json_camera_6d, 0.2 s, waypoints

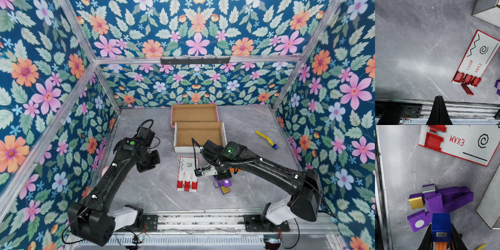R 142 225 779, -1 50 87, -21 -85 48, 21. L -163 196 790, 17 49 86, 94 -34 1, 0. Camera 910, -2 -61 -79
{"right": {"position": [0.142, 0.225, 0.779], "rotation": [-0.978, 0.176, -0.116, -0.210, -0.849, 0.485], "gripper": 0.021}, "left": {"position": [-0.163, 0.196, 0.790], "rotation": [-0.293, -0.806, 0.514, 0.942, -0.336, 0.009], "gripper": 0.000}}

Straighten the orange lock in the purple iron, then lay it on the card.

{"right": {"position": [0.126, 0.225, 0.777], "rotation": [-0.924, 0.325, -0.201, -0.381, -0.815, 0.436], "gripper": 0.000}, "left": {"position": [-0.164, 0.201, 0.793], "rotation": [-0.300, -0.792, 0.531, 0.942, -0.336, 0.031], "gripper": 0.000}}
